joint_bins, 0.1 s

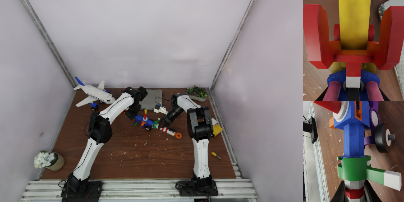R joints 10 128 98 -78 -47 -52, 336 -118 83, -34 68 -65, 68 -31 -67, 28. L joints -34 143 137 -84 -11 -98, 419 64 81, 13 15 -98, 90 -44 5, 52. Camera -120 -53 896, 63 -1 -78, -1 -100 1

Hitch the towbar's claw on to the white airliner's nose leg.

128 128 128 128 128 128 37 128 128 128 128 128 128 111
